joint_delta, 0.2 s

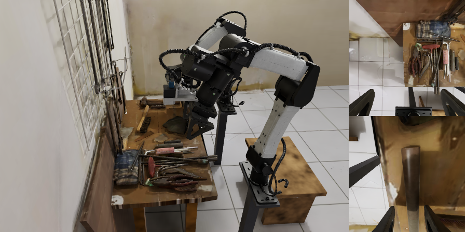R joints 9 83 43 -50 -1 -84, 207 -243 21, -1 1 -100, 100 6 -1, 42. L joints 12 76 97 -84 6 11, 269 323 297, 45 1 -89, 1 -100 0, 94. Camera 348 930 737, -5 -83 -56, -100 6 0

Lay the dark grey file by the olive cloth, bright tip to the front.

R508515481537506472501
